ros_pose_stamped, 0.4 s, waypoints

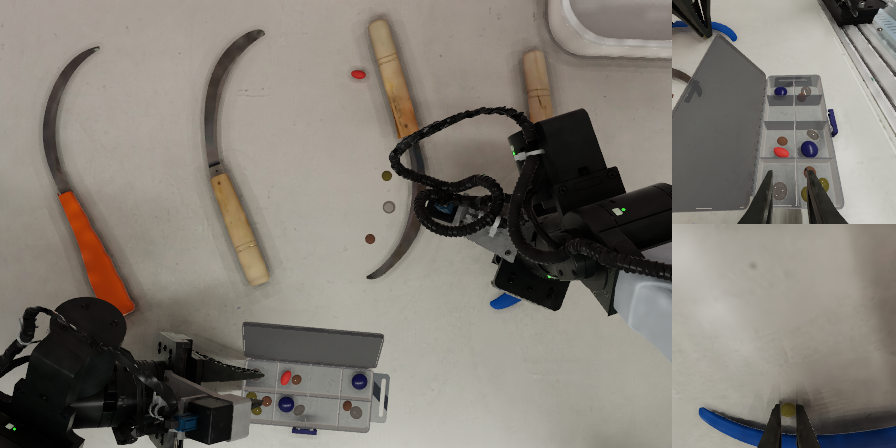R 294 -213 15, -1 0 -100, 93 -38 -1, 10. L 156 63 33, -6 -88 -47, -100 8 -3, 24. Camera 277 0 676, 7 -3 -100, 0 -100 4
right_pose: {position: {x: 0.2938, y: -0.2132, z: 0.0153}, orientation: {x: -0.830, y: -0.557, z: 0.007, w: 0.002}}
right_gripper: {position: 0.0098}
left_pose: {position: {x: 0.1559, y: 0.0634, z: 0.0327}, orientation: {x: 0.576, y: -0.635, z: 0.357, w: 0.371}}
left_gripper: {position: 0.0237}

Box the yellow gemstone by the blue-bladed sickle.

right_pose: {position: {x: 0.2797, y: -0.2023, z: 0.0512}, orientation: {x: -0.859, y: -0.512, z: -0.009, w: 0.007}}
right_gripper: {position: 0.0032}
left_pose: {position: {x: 0.1548, y: 0.0645, z: 0.0307}, orientation: {x: 0.581, y: -0.634, z: 0.352, w: 0.369}}
left_gripper: {position: 0.0239}
